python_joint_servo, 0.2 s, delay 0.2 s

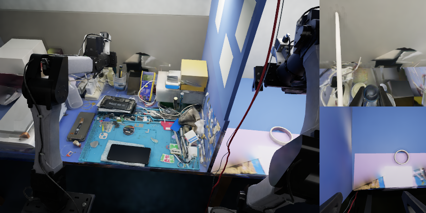R joints -13 75 98 -83 -6 -11, 276 -333 316, 49 1 -87, -1 -100 -1, 92. L joints -2 122 92 6 2 -3, 622 261 175, 91 -7 -42, -5 -100 6, 22. Camera -245 -62 709, 72 8 -69, 11 -99 0
right.servo_j([-0.223, 1.314, 1.713, -1.455, -0.103, -0.189])
right.gripper.move(0.092)
left.servo_j([-0.040, 2.126, 1.606, 0.103, 0.028, -0.060])
left.gripper.move(0.022)

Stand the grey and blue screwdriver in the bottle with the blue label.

left.servo_j([-0.047, 2.158, 1.588, 0.092, 0.063, -0.068])
left.gripper.move(0.018)
